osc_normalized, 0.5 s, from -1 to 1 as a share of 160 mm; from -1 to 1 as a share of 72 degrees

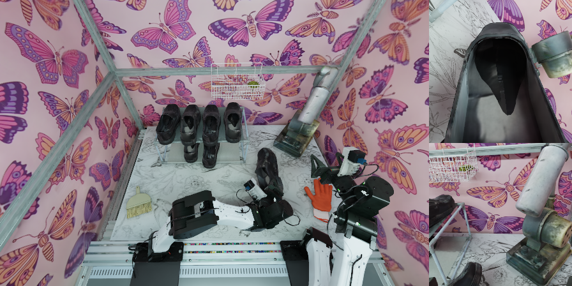R 233 -326 351, 99 10 -4, 9 -99 -3, 92. L 231 -165 141, 93 -26 -27, 9 -56 83, 69. Camera -127 65 868, 64 0 -77, -1 -100 -1

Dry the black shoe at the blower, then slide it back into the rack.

[0.000, 0.000, 0.000, 0.000, 0.000, 0.000, -1.00, -0.104, 0.683, 0.095, 0.677, -0.003, -0.176, 0.40]
